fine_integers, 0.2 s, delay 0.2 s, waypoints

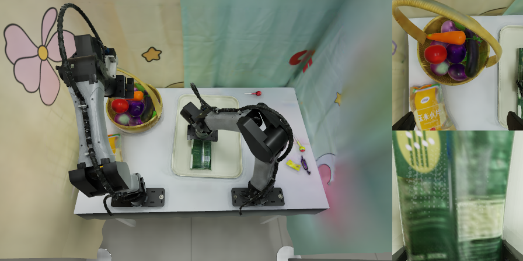R 268 -21 20, 28 -2 -96, -7 -100 1, 85. L 276 270 317, 48 -2 -88, -2 -100 2, 93. Camera -199 30 902, 49 -2 -87, -1 -100 2
26757,-2056,2010,30939,-1010,4374,8513,27604,27016,31731,30259,-165,7676,9320

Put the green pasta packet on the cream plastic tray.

26757,-2056,2010,30867,-1028,4297,9320,27602,27014,31734,30258,-166,7676,9320
